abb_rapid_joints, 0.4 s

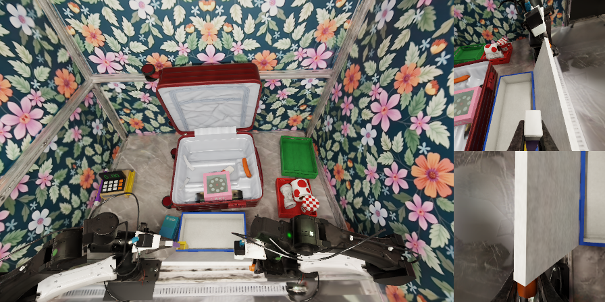R joints 78 41 51 -78 -20 -4, -23 -157 183, -26 43 -87, 96 -2 -29, 21. L joints -68 23 46 -50 17 22, 30 114 268, 6 -89 -44, -98 4 -21, 14. Camera -135 -72 897, 64 0 -77, -2 -100 -2
T_ROB_R: MoveAbsJ [77.9,41.0,51.4,-77.8,-20.1,-3.9], vmax, fine, tool0;
T_ROB_R: g_MoveTo 21.4;
T_ROB_L: MoveAbsJ [-67.8,22.7,46.3,-50.2,17.1,22.3], vmax, fine, tool0;
T_ROB_L: g_MoveTo 13.7;

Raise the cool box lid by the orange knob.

T_ROB_R: MoveAbsJ [78.6,41.4,51.2,-79.2,-18.9,-4.3], vmax, fine, tool0;
T_ROB_R: g_MoveTo 10.8;
T_ROB_L: MoveAbsJ [-75.2,23.3,44.3,-47.0,10.1,19.3], vmax, fine, tool0;
T_ROB_L: g_MoveTo 0.0;
